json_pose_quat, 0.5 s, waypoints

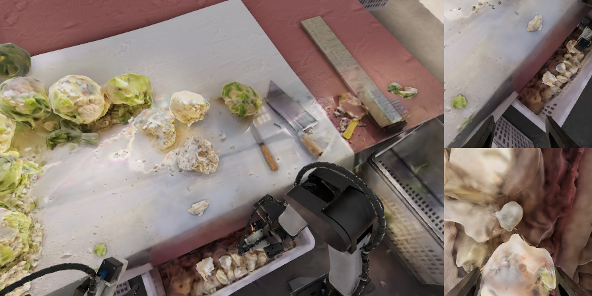R 196 -143 -142, 2 24 -97, 100 0 2, 78. L 231 223 128, 41 -49 -77, -77 -64 0, 57. Camera 160 26 746, 41 -19 -89, -41 -91 1
{"right": {"position": [0.196, -0.143, -0.142], "rotation": [0.080, -0.702, -0.701, -0.093], "gripper": 0.078}, "left": {"position": [0.231, 0.223, 0.128], "rotation": [0.144, 0.851, -0.399, 0.309], "gripper": 0.057}}

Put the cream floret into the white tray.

{"right": {"position": [0.189, -0.146, -0.142], "rotation": [0.086, -0.705, -0.700, -0.081]}}
